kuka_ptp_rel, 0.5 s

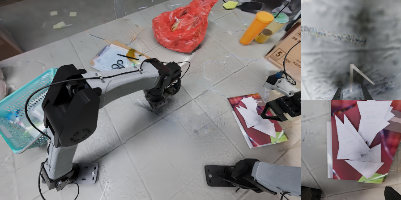R joints -33 88 72 -75 0 -52, 218 -452 131, -1 0 -100, 32 -95 0, 92. L joints -48 130 102 -63 0 12, 289 -11 16, -1 1 -100, -87 -50 1, 25. Camera 58 7 558, 43 0 -90, 2 -100 0

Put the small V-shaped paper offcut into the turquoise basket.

R: GRIP(92.2)
L: PTP_REL {A1 0.00, A2 -0.24, A3 -1.19, A4 1.21, A5 -0.13, A6 -0.40}
L: GRIP(20.4)
